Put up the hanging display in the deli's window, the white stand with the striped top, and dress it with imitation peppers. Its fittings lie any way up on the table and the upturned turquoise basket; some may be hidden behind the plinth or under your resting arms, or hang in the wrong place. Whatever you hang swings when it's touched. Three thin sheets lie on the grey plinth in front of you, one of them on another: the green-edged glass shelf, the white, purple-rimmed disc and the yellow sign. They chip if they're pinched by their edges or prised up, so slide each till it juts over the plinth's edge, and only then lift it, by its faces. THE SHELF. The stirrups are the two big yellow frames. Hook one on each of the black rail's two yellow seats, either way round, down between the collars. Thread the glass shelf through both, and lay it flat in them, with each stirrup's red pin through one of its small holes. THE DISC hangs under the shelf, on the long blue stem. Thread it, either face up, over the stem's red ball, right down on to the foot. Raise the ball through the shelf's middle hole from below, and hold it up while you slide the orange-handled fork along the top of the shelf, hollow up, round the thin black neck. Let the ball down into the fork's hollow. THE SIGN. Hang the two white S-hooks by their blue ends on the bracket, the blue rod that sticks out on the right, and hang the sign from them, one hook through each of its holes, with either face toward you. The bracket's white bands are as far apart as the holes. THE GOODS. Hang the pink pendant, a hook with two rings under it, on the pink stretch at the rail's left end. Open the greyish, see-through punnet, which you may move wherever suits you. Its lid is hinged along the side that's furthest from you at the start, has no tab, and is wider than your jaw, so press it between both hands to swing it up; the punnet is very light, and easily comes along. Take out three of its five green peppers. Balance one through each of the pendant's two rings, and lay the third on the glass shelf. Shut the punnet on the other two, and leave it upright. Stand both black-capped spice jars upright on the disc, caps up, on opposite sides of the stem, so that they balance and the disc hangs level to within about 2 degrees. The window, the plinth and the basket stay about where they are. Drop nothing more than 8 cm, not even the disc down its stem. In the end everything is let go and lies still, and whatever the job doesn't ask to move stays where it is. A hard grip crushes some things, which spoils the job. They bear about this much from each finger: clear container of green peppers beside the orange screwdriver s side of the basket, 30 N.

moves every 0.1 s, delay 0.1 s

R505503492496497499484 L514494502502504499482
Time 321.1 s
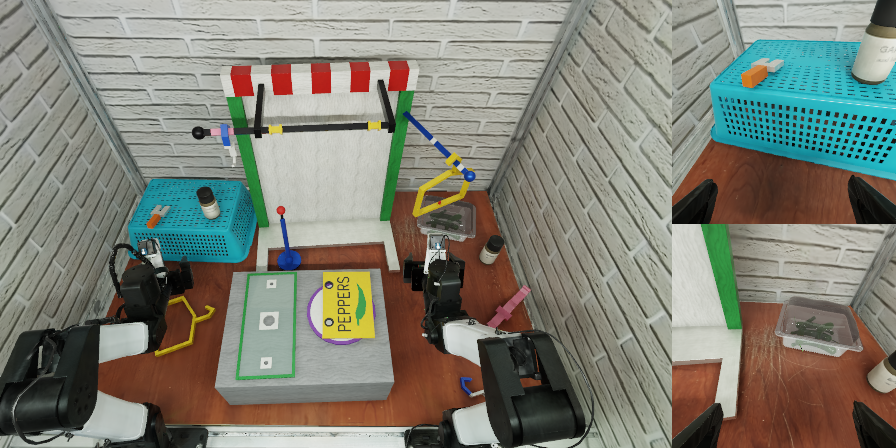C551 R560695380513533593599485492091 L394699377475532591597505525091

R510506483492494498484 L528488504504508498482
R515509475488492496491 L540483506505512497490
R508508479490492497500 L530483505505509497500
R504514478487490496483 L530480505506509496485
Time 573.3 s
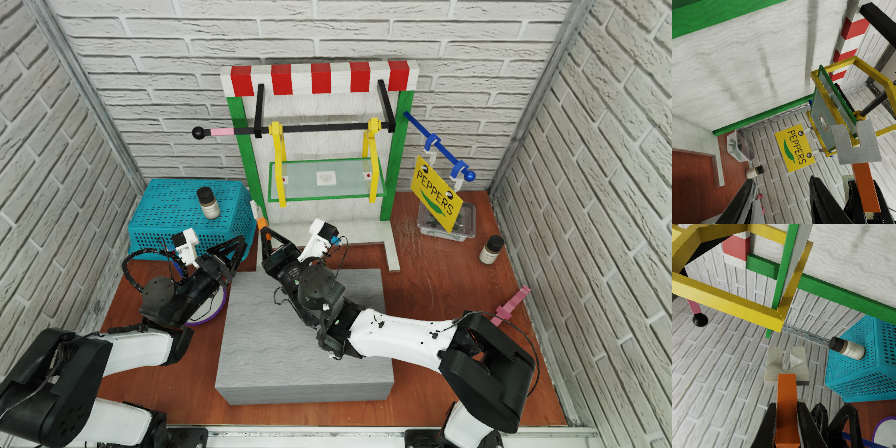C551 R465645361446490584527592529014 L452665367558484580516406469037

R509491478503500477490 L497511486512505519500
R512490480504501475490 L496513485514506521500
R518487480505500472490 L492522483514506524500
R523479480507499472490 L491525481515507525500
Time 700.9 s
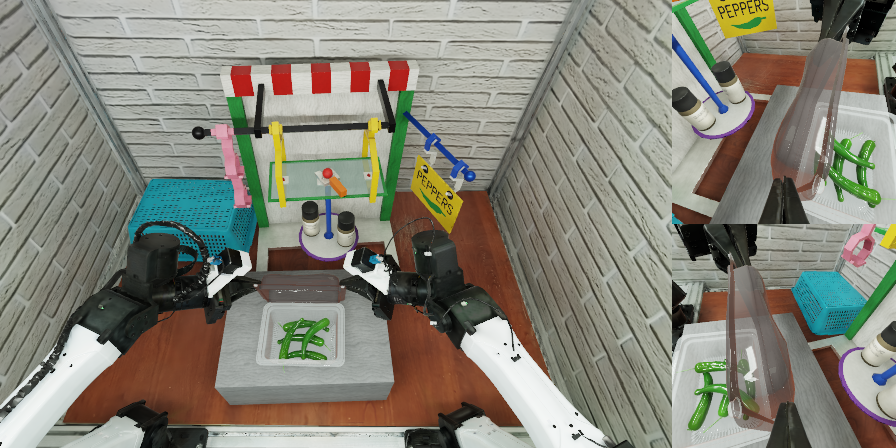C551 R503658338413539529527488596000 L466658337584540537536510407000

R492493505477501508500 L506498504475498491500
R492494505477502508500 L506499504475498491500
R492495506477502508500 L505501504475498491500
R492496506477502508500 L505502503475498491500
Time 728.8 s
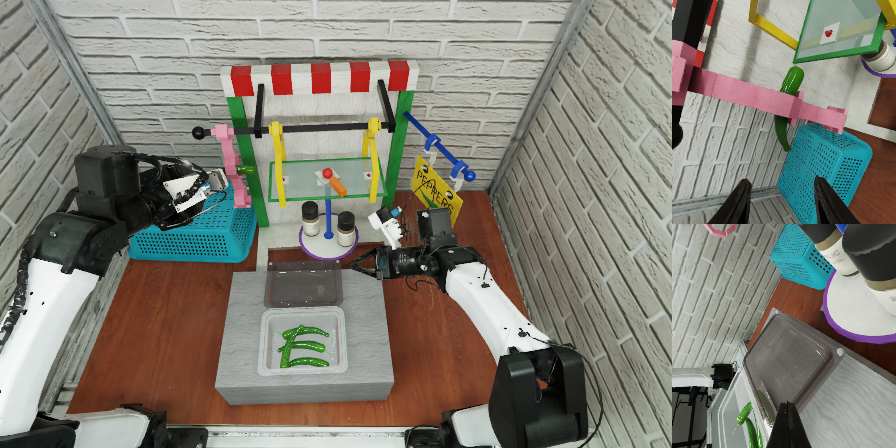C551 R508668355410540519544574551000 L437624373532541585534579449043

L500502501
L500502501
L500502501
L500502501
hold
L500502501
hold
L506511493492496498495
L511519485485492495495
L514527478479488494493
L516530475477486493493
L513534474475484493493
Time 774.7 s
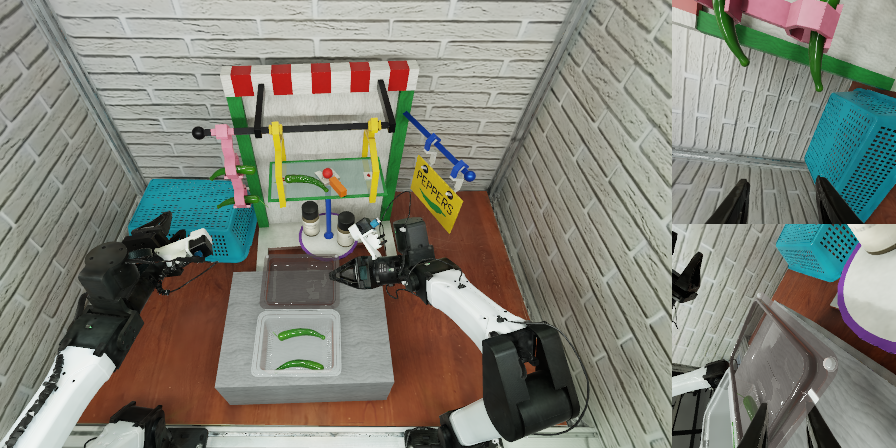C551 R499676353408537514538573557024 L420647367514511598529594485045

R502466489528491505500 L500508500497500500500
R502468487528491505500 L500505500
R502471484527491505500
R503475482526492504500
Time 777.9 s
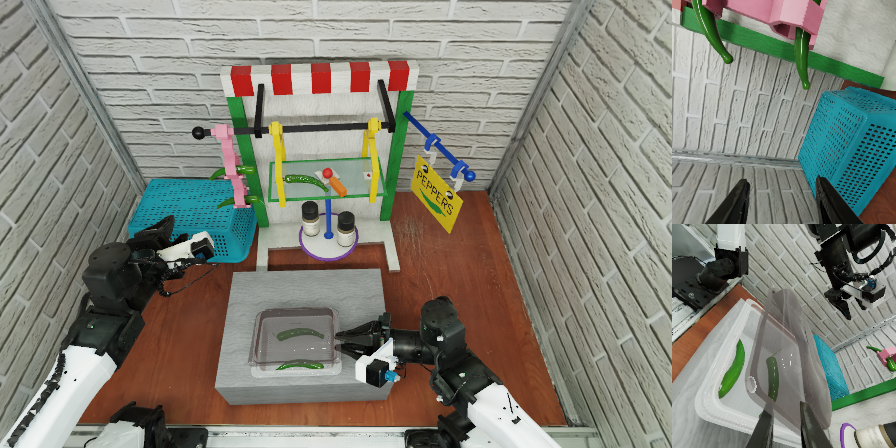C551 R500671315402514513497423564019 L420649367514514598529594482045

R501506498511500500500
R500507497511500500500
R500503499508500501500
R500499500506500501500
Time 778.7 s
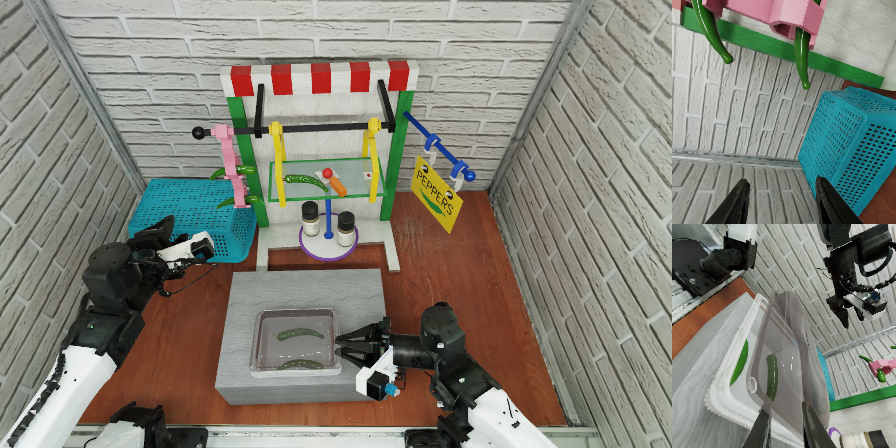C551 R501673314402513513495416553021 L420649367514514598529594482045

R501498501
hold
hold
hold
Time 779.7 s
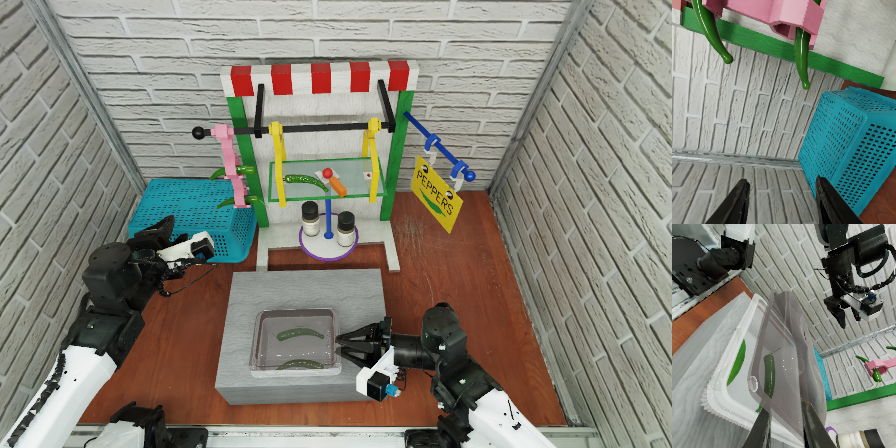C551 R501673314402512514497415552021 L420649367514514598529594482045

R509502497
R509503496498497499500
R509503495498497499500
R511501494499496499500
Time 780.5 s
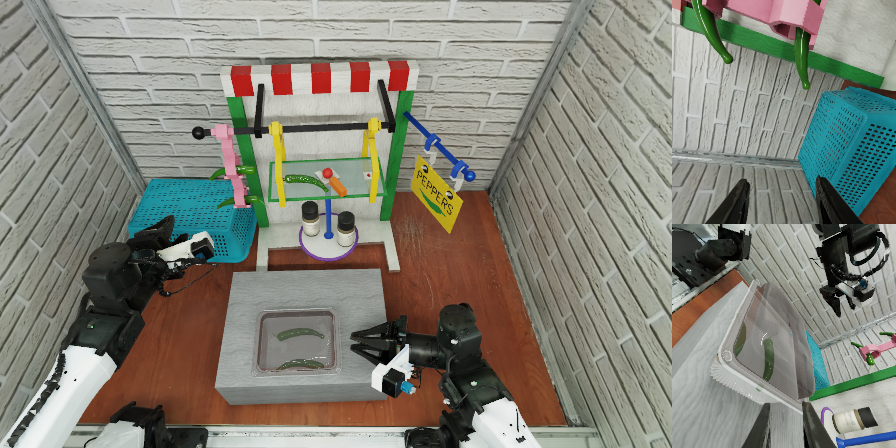C551 R509673316402513518499416554021 L420649367514514598529594482045

R510490492501495500500
R508491491501495500500
R507492492501495501500
R507493492500495501500
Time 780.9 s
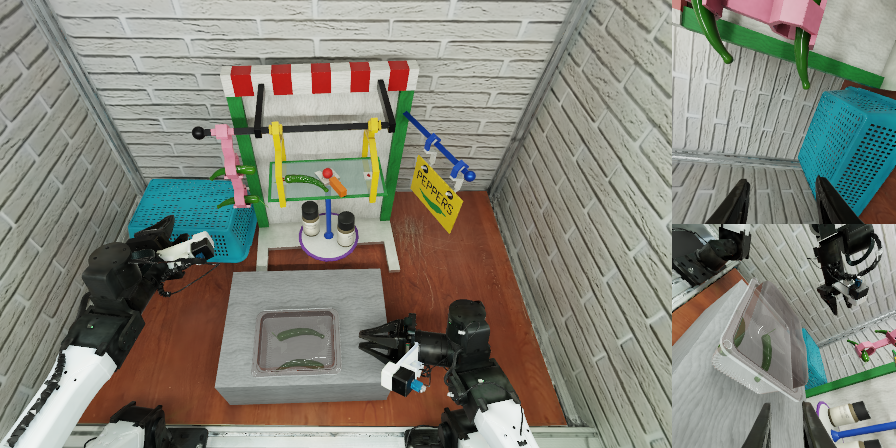C551 R512672316402513517498415553021 L420649367514514598529594482045

R507492492500495501500
R505491493501495501500
R502493493500495501500
R500495493500496501500
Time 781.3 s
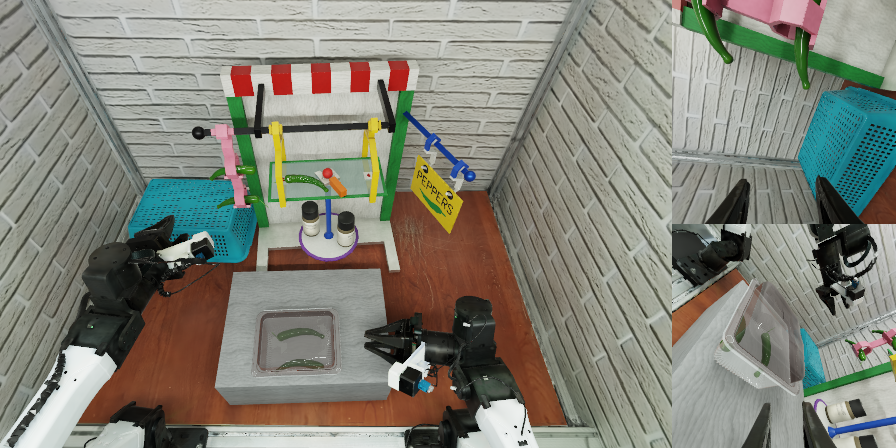C551 R514671315402513517498415553021 L420649367514514598529594482045

R500495494500496501500
R500494495500497501500
R500494495500497501500
R499495497
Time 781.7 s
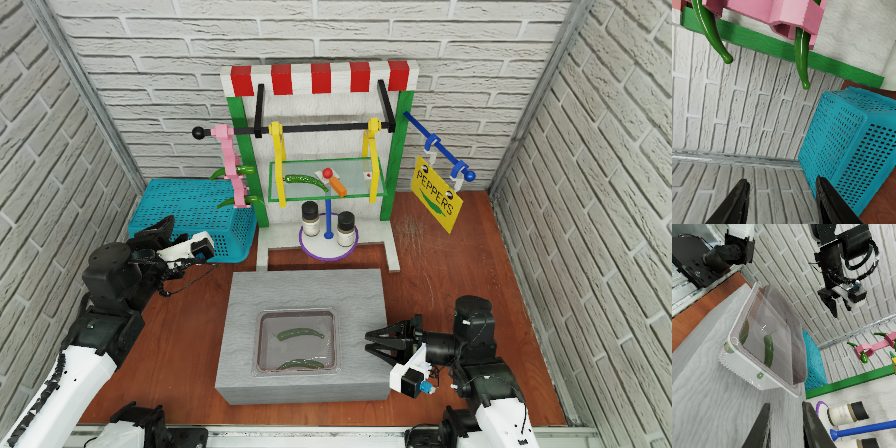C551 R514670314402513515497415553021 L420649367514514598529594482045

R500497498
hold
hold
hold
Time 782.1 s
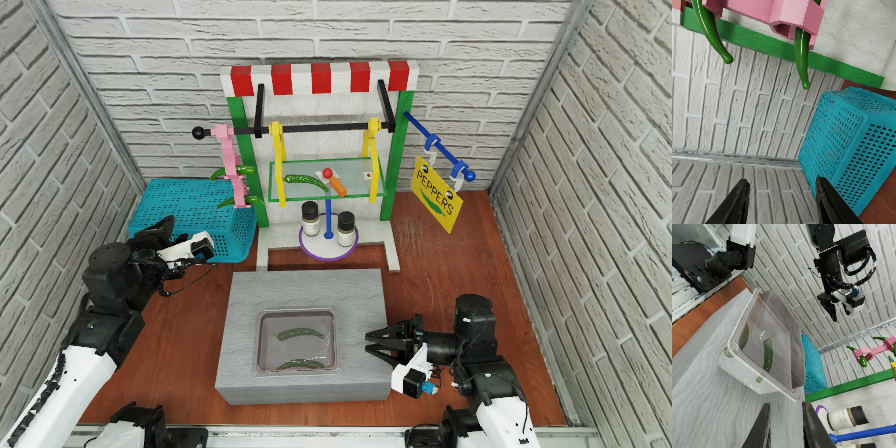C551 R514669314402513513496415553022 L420649367514514598529594482045

hold
hold
hold
hold
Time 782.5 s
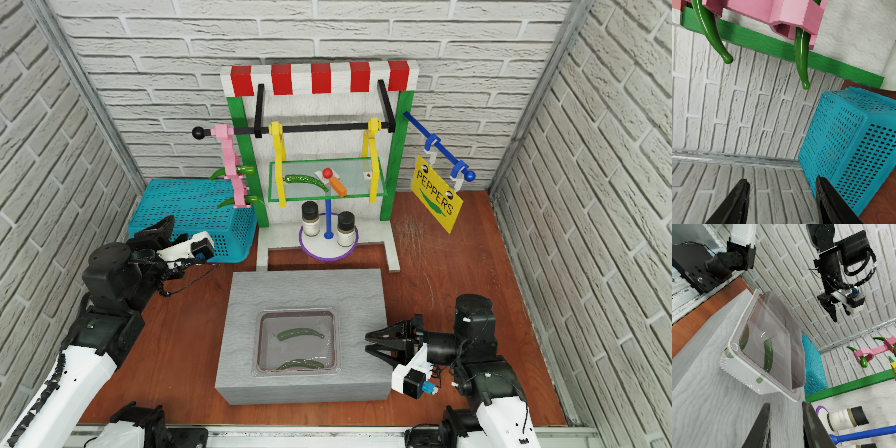C551 R514669314402513513496415553022 L420649367514514598529594482045

hold
hold
hold
hold
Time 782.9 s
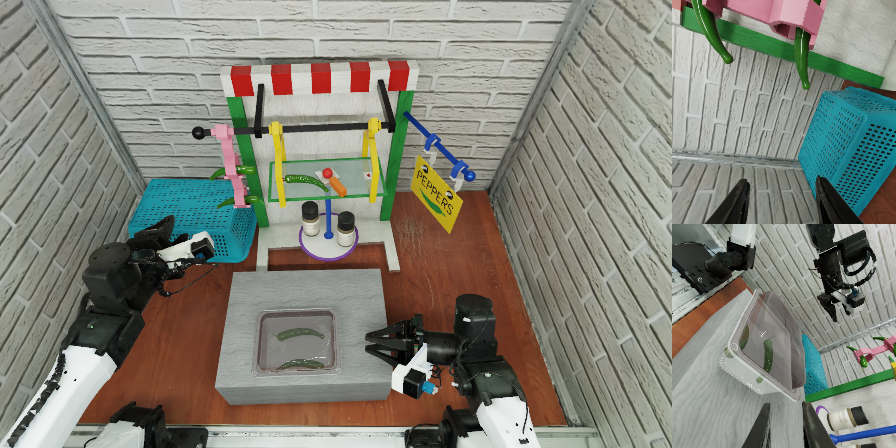C551 R514669314402513513496415553022 L420649367514514598529594482045

hold
hold
hold
hold
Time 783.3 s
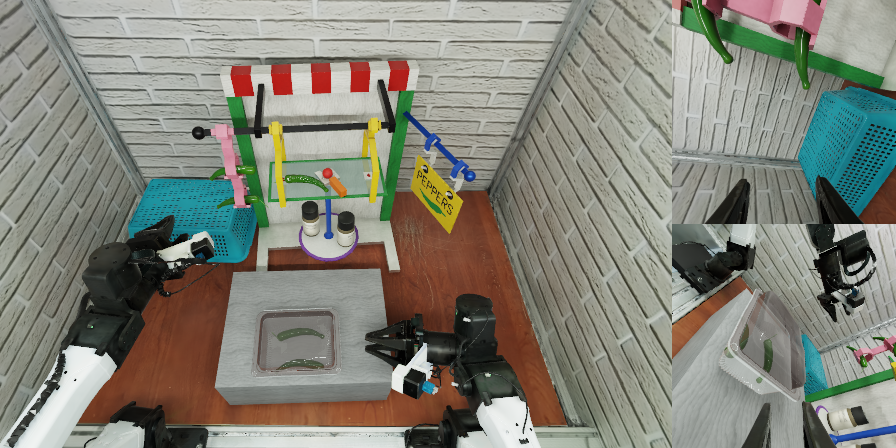C551 R514669314402513513496415553022 L420649367514514598529594482045

hold
hold
hold
hold
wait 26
done
